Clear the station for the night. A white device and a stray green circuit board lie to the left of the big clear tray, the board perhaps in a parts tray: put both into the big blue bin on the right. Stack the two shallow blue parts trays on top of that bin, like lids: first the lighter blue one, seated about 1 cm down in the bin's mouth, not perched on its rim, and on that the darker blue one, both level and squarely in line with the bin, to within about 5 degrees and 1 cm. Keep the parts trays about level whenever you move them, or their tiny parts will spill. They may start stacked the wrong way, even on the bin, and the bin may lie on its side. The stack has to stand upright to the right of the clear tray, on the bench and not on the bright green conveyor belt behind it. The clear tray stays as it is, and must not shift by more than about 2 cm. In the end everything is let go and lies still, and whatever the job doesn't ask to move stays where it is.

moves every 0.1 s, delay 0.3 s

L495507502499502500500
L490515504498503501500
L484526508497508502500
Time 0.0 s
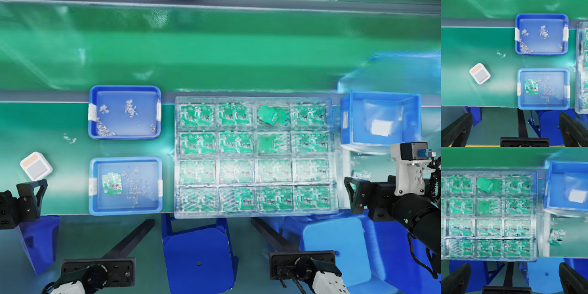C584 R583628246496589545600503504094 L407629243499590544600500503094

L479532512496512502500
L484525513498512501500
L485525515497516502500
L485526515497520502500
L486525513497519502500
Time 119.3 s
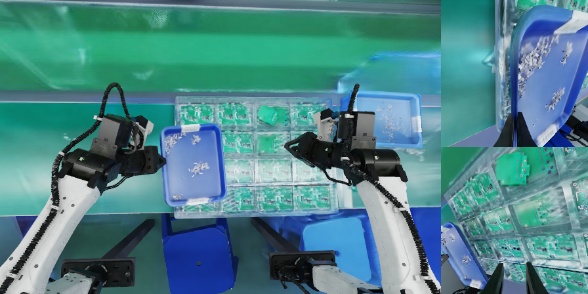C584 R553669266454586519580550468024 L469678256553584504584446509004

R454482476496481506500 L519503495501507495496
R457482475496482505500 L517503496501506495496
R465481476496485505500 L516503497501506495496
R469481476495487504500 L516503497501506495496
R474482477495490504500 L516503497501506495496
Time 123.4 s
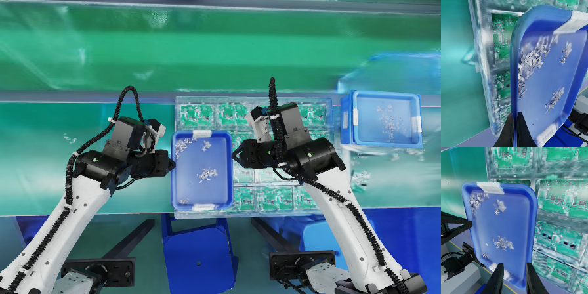C584 R518665259443582500582557502024 L475679254557582500582443503004

R501496498
R501497499
R501497499
R500497499
R500497500
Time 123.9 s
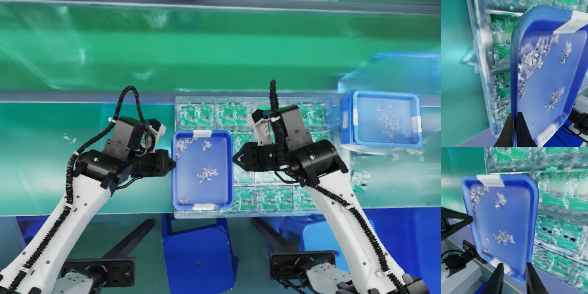C584 R518664257444583498583556501024 L476679254557582500582443502004

R500497500
R500497500
R501497500
R501498500
R500498499
R500498500
R500498499
R502504499500500502507
R503509499501500503507
R505518498501499504500
R507527498502499504500
R505530501504499505500
R505528506506499505500
R504519509507499505500
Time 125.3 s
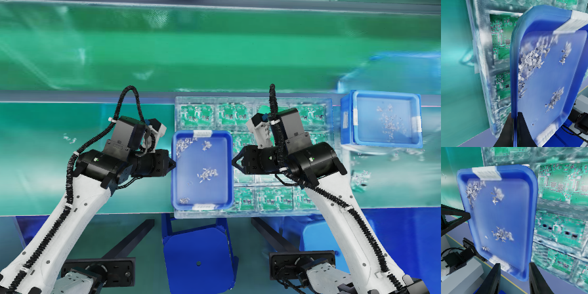C584 R519666254443582496582557499030 L476679254557582500582443502004

R501514511508499505500
R499513509507499504500
R500511507505499503500
R499510507505499503500
R497510506504500502500
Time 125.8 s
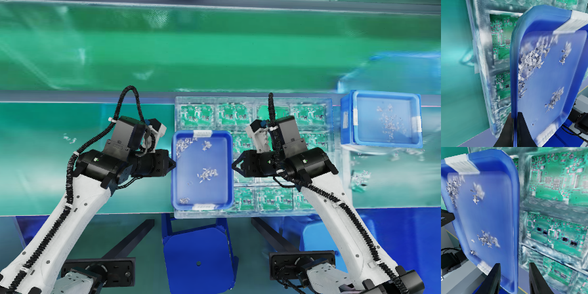C584 R519675253441580495580559500030 L476679254557582500582443502004

R497511504503500502500
R496512504
R495512504
R495512503
R494512502
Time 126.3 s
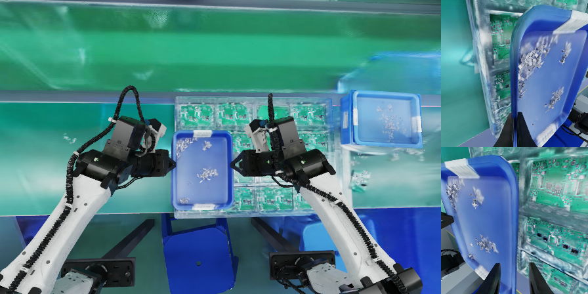C584 R519676254439579497579561502030 L476679254557582500582443502004

R496512502
R498512502
R499513502
R500513501
R500511501
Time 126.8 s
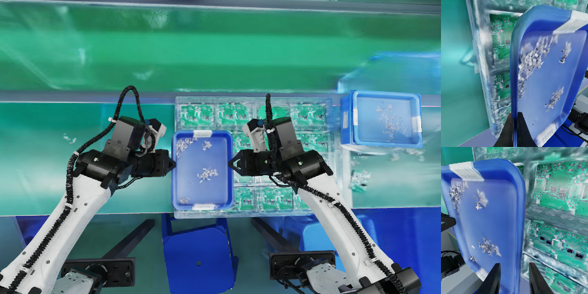C584 R517677255439579499579561502030 L476679254557582500582443502004

R500510502
R500509501
R500509501
R500509501
R500510501
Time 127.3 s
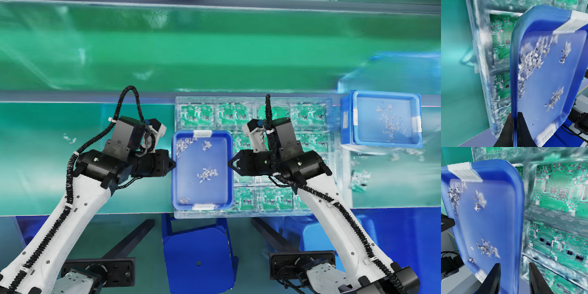C584 R517677255438579499579562503030 L476679254557582500582443502004

R500510501
R500509501
R500510501
R500510501
R500510501
R500511501
R500512501498500499500
R500512501
R500513501497500499500
R500512501497500499500
R500510501
R500508501
R500507501
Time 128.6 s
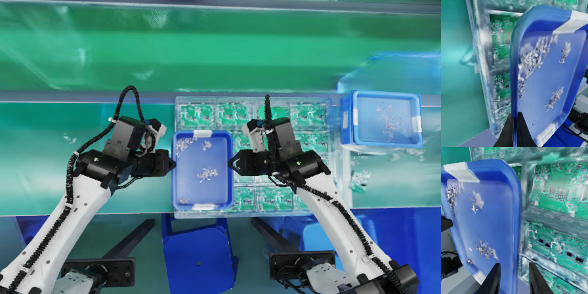C584 R517679255439579499579561502030 L476679254557582500582443502004

R500507501
R500506501
R500504501
hold
hold
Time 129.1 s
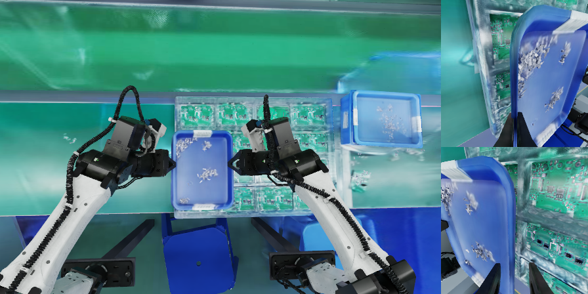C584 R517680255439579497579561501030 L476679254557582500582443502004

hold
hold
R500500501500500500470
R500500501500500500470
R500500501500500500488
R503502501
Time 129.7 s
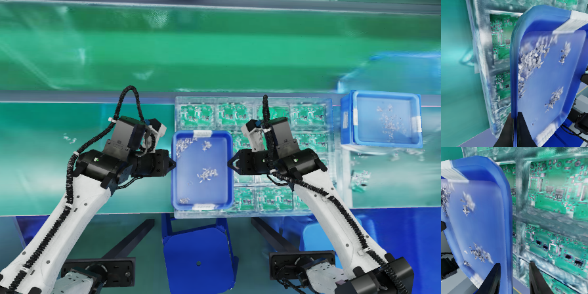C584 R517681255439579497579561501030 L476679254557582500582443502004

R503502501
R503502501
R503502501
R503502501
R503502501
R503502501
R503502501
R502501501
R502501501
R502501501
R502501501
R502501501
hold
L499500499500500500514
L499500499500500500514
L499500499500500500512
R497495499
R496492499501499503497
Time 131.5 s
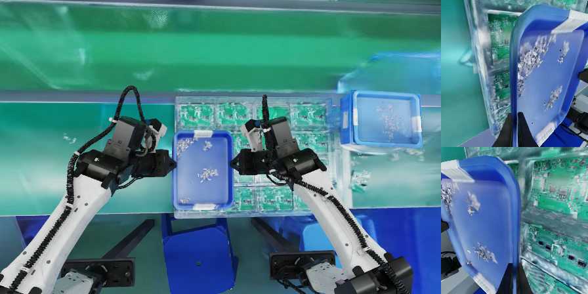C584 R517681255439579497579561501004 L476679254557582500582443502011

R496492499501499503497
R497492499501499503497
R497492499501499503497
R497492499501499503497 L498495501
R496492499501499503497 L494492501
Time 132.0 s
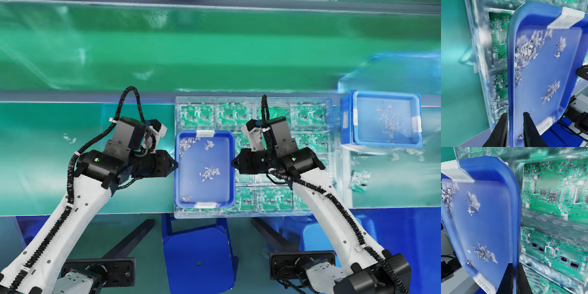C584 R518683255441581497581559500004 L476680254557582500582443502017

R505491500501502503497 L486487504500499500500
R515489502501506503497 L478481507501497500500
R528487502501511503497 L470476511501494500500
R540485502501515503497 L467470514502492499500
R536483500501514503497 L472469513503493498500
R535483500501515503497 L473470513504491498500
R536485499500515502497 L473472512503490499500
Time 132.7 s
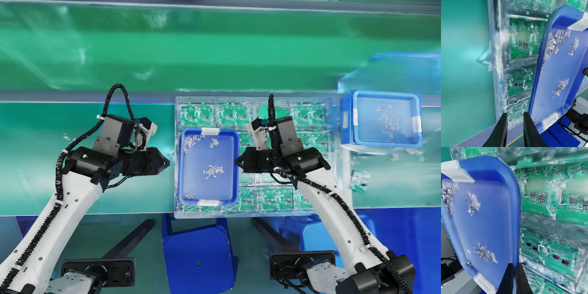C584 R523683256441581500581559496004 L469679255556583500582444507017

R542486498499517502497 L470473514503488499500
R530488498499513502497 L478476511502490499500
R530489496499513502497 L480477511502490499500
R532490494498514502497 L480477511502489499500
R539489494498517502497 L475475513502487499500
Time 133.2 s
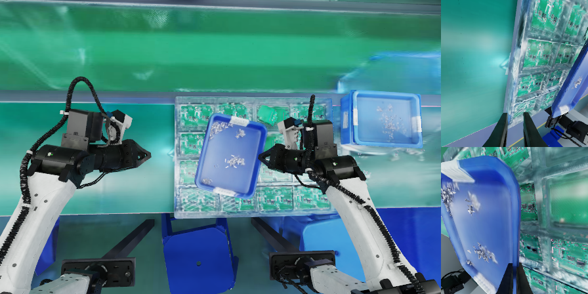C584 R539678260442580514578560482004 L457674260556582509581443517017

R545487496499519502497 L474475514502487499500
R544486496499519502497 L477475513502489500500
R542487496499518502497 L480477511502491500500
R527491494498513502497 L486480507502494500500
R527490495499513502497 L487482506502495500500
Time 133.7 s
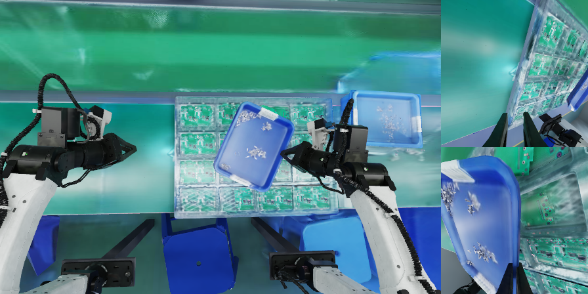C584 R554676263446580525573560467004 L448671264555582516578443526017

R530488496499514502497 L488483505501496500500
R539485498500517502497 L487482507502496500500
R530485499501513501497 L490483506502497500500
R529482501502513501497 L492486505
R531480503503514501497 L493488504
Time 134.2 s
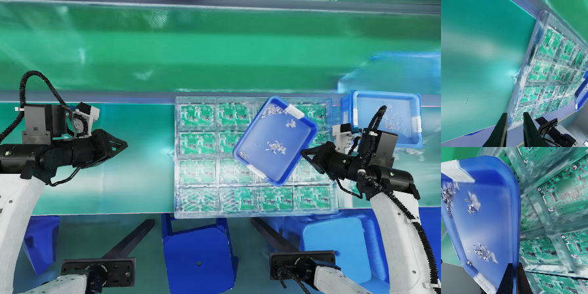C584 R569675263451581532565559452004 L443669266554582519576443530017

R538479504503517501497 L492488505
R531482503502514501497 L493489504
R530482503502513501497 L495491503
R531484503501514501497 L497493503
R540484504501517502497 L498493503
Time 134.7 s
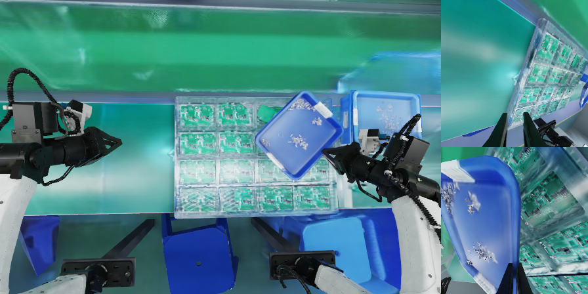C584 R583672264458581541556558441004 L441666267553582521576443531017

R531489503500514502497 L498493503
R531492503500514502497 L498493503
R532493503499515502497 L498493503
R541491504500518502497 L498493503
R533492504500514502497 L498493503
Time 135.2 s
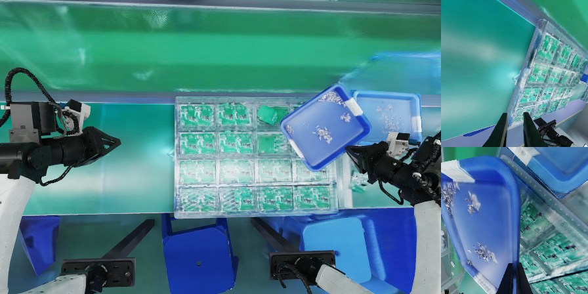C584 R597668266467581549546559434004 L440666267553582521576443531017

R533492504500514502497 L498494503
R534492505500515502497 L499497502
R543491505500518502497
R548490505500520501497
R548490505500520501497
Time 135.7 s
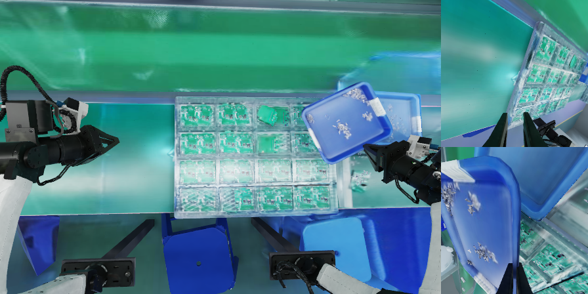C584 R609666268474581553534559427004 L440664268553582522576442531017

R547491505500520501497
R532493503500515502497
R532497503500515502497
R532499503501514502497
R535499504501515501497
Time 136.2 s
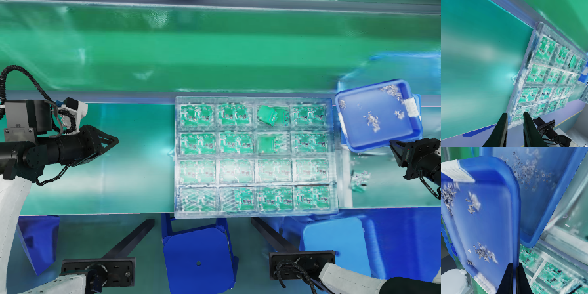C584 R625663270486581556520558421004 L440664268553582522576442531017

R531499503501513500497
R526499504502511499497
R523500506503509499497
R523501507504508498497
R523500507504508497497
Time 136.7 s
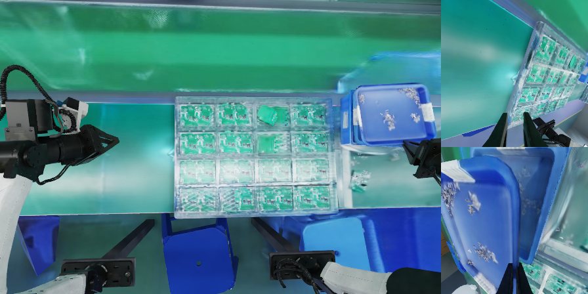C584 R636664270493583556506556418004 L440664268553582522576442531017

R522498508505507497497
R519498508505506496497
R517500508505505497497
R516502507505504497497
R514503506504504497497
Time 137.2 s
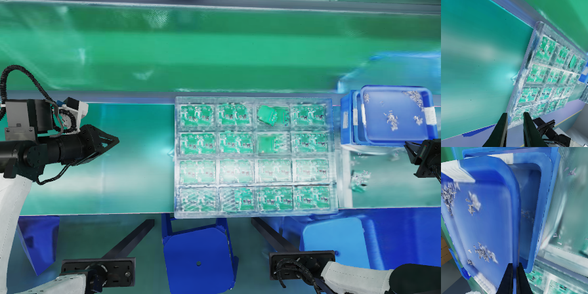C584 R640667270495584555500555416004 L440664268553582522576442531017

R512502505504503497497
R510502504504503498497
R509502504503503498497
R508502503503503499497
R508503503503503499497
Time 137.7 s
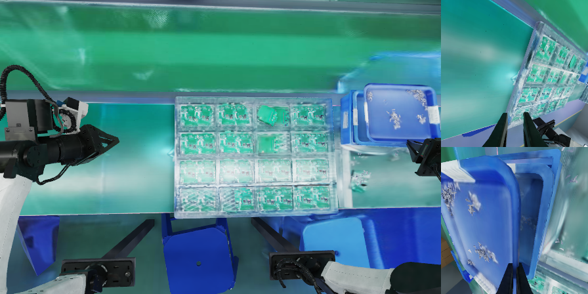C584 R642668271498583556499556417004 L440664268553582522576442531017

R508503503503503499497
R508503503503503499497
R508503502503503499497
R508503502503503499497
R507502502502502499497
R506501503502502499497
R505501503
R505500503
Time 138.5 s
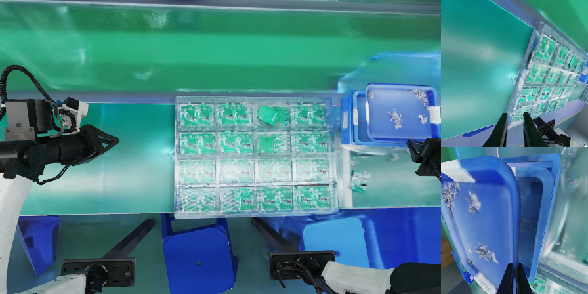C584 R643668271499582557498557418004 L440664268553582522576442531017

R505500503
R505500503
R505500503
R505500503
R505500503
R505500502
R503501501
R502501500
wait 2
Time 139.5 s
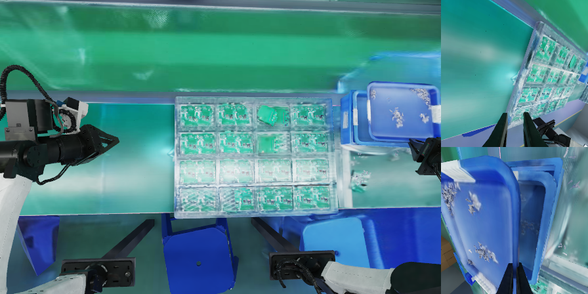C584 R644668272500581558498558419004 L440664268553582522576442531017

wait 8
R499505499
R499509499
R498515499
R499516500
R500511501
R501508502
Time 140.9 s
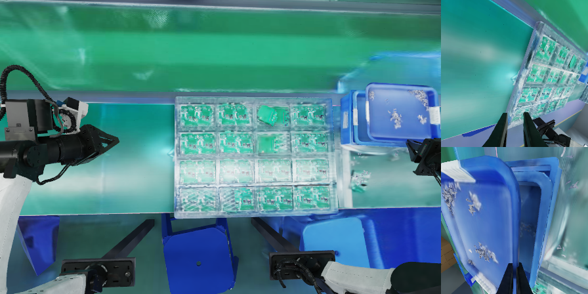C584 R644671272500582558497558418004 L440664268553582522576442531017

R502506503503500497497
R502504503502500498497
R502505502502500498497
R503502503503500497497
R502503502502500498497
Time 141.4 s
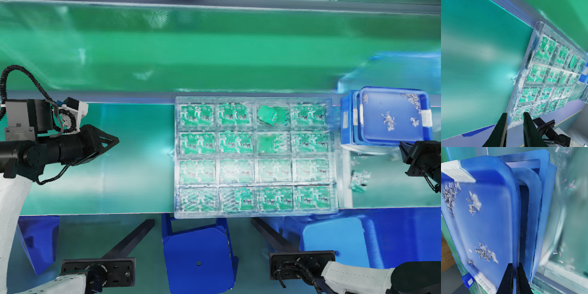C584 R643677271500582558497557418004 L440664268553582522576442531017

R501503502502500498497
R502502503502499497497
R501502502502499498497
R501501502
R501501502
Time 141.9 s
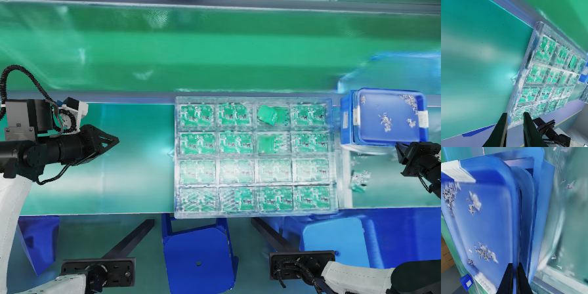C584 R643680271501581559498559419004 L440664268553582522576442531017

hold
hold
hold
hold
R500499501501500499515
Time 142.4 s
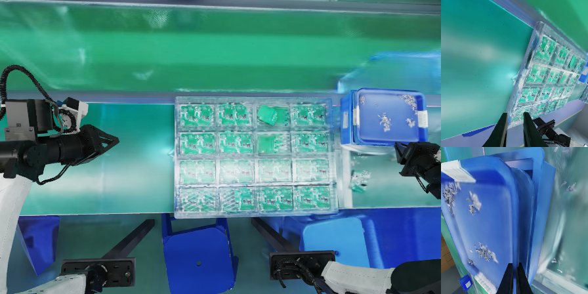C584 R644681271502580559498559420004 L440664268553582522576442531017

R500499501501500499515
R500499500500500499512
R498500499
R497500498
R497500498
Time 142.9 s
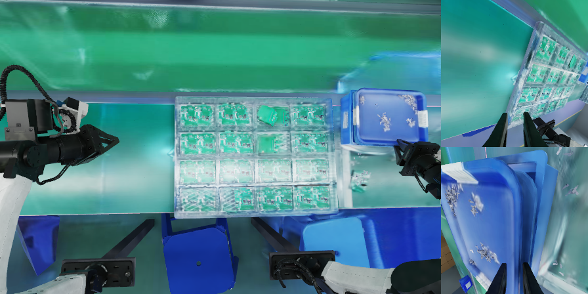C584 R644681272503580561499561420018 L440664268553582522576442531017

R497500498
R497500498
R497495495
R497490493
R497476490
R496462486
R496446486
R496431487
R494434490
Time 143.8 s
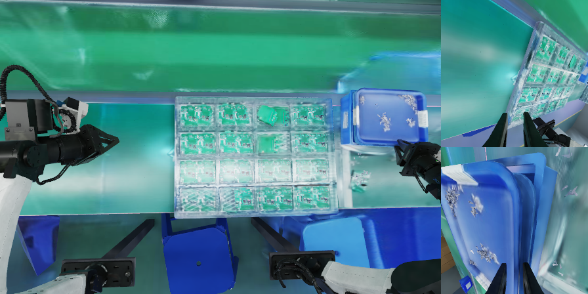C584 R644680271502580560498560420018 L440664268553582522576442531017

R490445490
R487466489498498503500
R487480489498498503500
R488485490498498503500
R489485492
